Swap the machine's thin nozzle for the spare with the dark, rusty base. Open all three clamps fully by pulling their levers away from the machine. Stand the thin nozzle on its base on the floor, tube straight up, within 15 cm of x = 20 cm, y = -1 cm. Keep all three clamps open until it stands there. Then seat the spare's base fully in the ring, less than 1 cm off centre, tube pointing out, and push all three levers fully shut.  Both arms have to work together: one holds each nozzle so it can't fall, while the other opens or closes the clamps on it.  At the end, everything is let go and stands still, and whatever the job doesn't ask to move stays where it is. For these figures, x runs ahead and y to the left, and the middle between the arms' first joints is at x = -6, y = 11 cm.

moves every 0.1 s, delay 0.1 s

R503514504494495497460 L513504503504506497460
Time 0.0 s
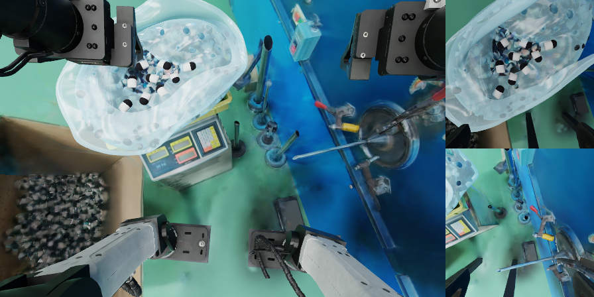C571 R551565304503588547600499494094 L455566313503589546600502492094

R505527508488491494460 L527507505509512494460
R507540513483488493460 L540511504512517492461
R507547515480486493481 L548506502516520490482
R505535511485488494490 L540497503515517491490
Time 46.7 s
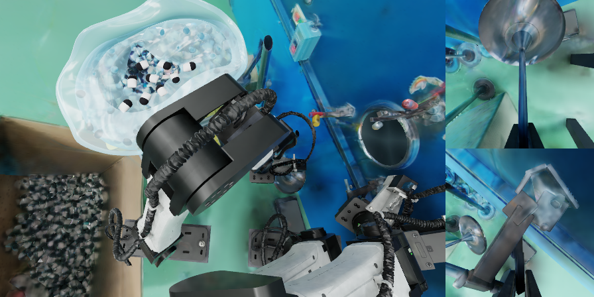C571 R575638261533583545580500440009 L528671290526596504490507401007

R496504498500504504492 L493530502506520519494
R496504498500504504492 L492529501505521519494
R496504498500504504492 L489530501505521520494
R496503498500504504492 L488529500505522521494
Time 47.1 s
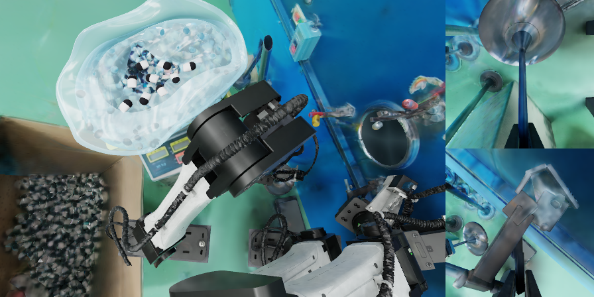C571 R575638261533583545580500440009 L528682292509599509471511405007

R496504498500504504492 L487530499505522522494
R496504498500504504492 L487529499504523522494
R496504498500504504492 L485529499504523523494
R496503498500504504492 L484530499504523523494
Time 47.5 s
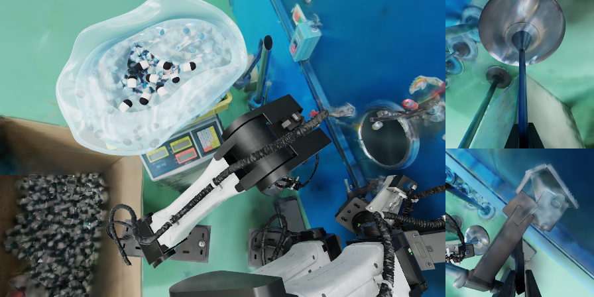C571 R575638261533583545580500440009 L528694294495599516450512414007

R496503498500504504492 L483530499505523524494
R496504498500504504492 L483531498505524524494
R496504498500504504492 L483531498505525525494
R496503498500504504492 L484531497504521522494
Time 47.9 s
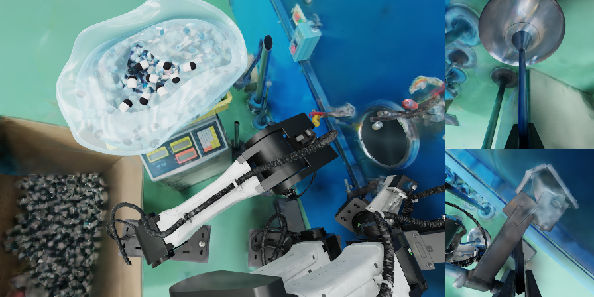C571 R575638261533583545580500440009 L530706295485596525432509427007

R496504498500504504492 L484529496503517519494
R496503498500504504492 L484523496502513517494
R496504498500504504492 L483511497501509514494
R496503498500504504492 L483507498500506512494
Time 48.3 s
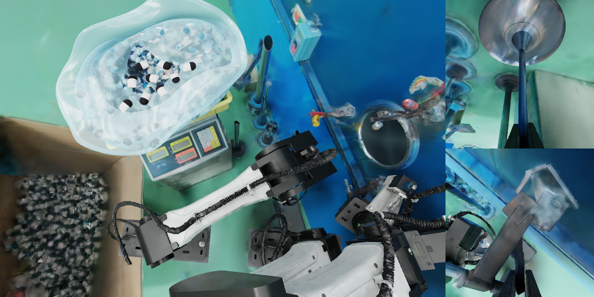C571 R575638261533583545580500440009 L530718295480593532421504439007

R496503498500504504492 L482506498500504511494
R496503498500504504492 L482508498500503511494
R496503498500504504492 L480508496500503511494
R496504498500504504492 L479506495499503511494
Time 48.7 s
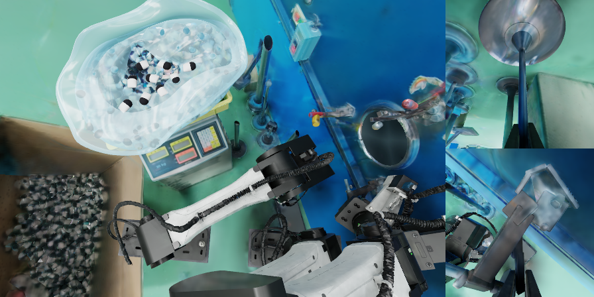C571 R575638261533583545580500440009 L531722295480592533420504440007

R496504498500504504492 L479504495499503511494
R496504498500504504492 L482503496500503510494
R496503498500504504492 L483503496500503510494
R496503498500504504492 L483502496500503510494
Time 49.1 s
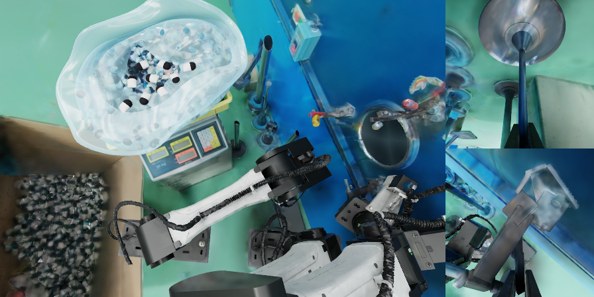C571 R575638261533583545580500440009 L530726295479592533420503440007

R496504498500504504492 L482500496500503510494
R496504498500504504492 L481497496500503510494
R496503498500504504492 L481495496500502510494
R496504498500504504492 L482495496500502510494
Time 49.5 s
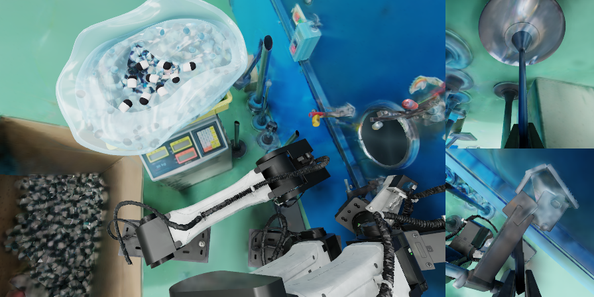C571 R575638261533583545580500440009 L530727295479592533420503441007

R496504498500504504492 L482495496500502510494
R496504498500504504492 L482495496500502510494
R496503498500504504492 L482495496499502509494
R496503498500504504492 L483496495498502508494
R496504498500504504492 L485497495498501507494
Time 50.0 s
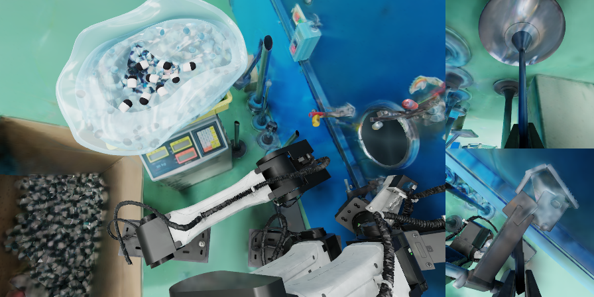C571 R575638261533583545580500440009 L529727295477591535419502442007

R496503498500504504492 L487497496498501505494
R496503498500504504492 L491498497498500504494
R496503498500504504492 L495498498
R496504498500504504492 L500498500
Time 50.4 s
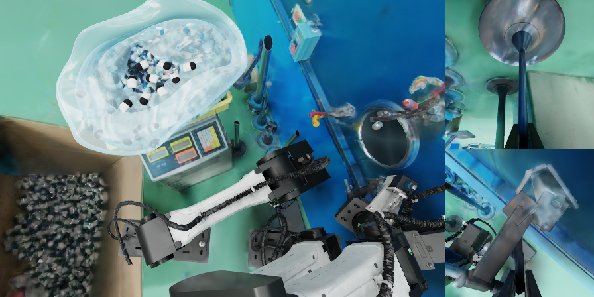C571 R575638261533583545580500440009 L526726294472590533418496443007

R496504498500504504492 L503498502
R496503498500504504492 L504498502
R496504498500504504492 L504498502
R496503498500504504492 L504498502
R496504498500504504492 L504498502
R496504498500504504492 L504498502
R496503498500504504492 L504498501
R496504498500504504492 L505498501
R496503498500504504492 L504499501
R496504498500504504492 L504499502
R496504498500504504492 L504498502
R496503498500504504492 L504499501
R496504498500504504492 L504508501
R496504498500504504492 L504515501501501499494
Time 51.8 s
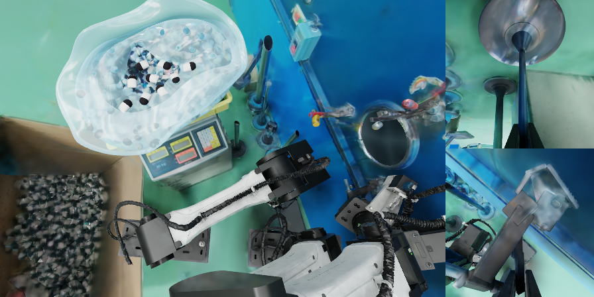C571 R575638261533583545580500440009 L525726294471590533418495443007

R496504498500504504492 L503517500
R496504498500504504492 L495524497
R496503498500504504492 L484529491499500503494
R496504498500504504492 L479530489499500505494
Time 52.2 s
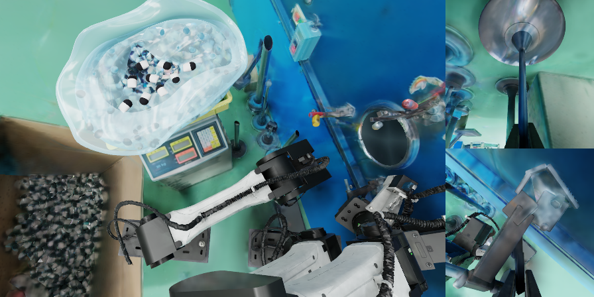C571 R575638261533583545580500440009 L531727297476590535418500443007

R496504498500504504492 L479528489499500504494
R496504498500504504492 L484524491499501503494
R496504498500504504492 L488521493
R496503498500504504492 L490522494
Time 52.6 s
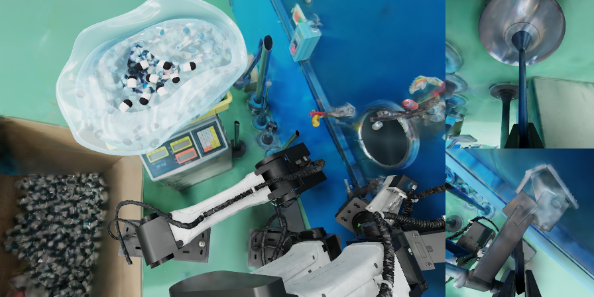C571 R575638261533583545580500440009 L529731295474590534418498443007

R496503498500504504492 L489523494
R496504498500504504492 L487522493
R496504498500504504492 L484519491499500503494
R496504498500504504492 L484516491499500503494
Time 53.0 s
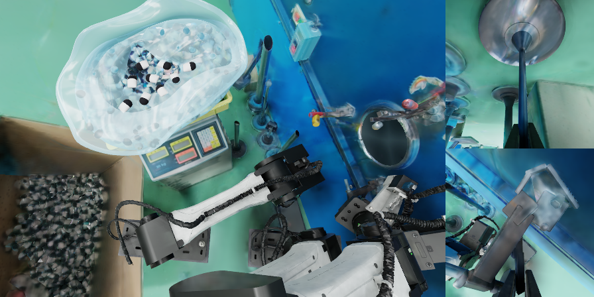C571 R575638261533583545580500440009 L530734296475590534418499443007

R496503498500504504492 L484515492499500503534
R496503498500504504492 L485515492499501503534
R496504498500504504492 L485515491499501503524
R496504498500504504492 L485515490498500503500
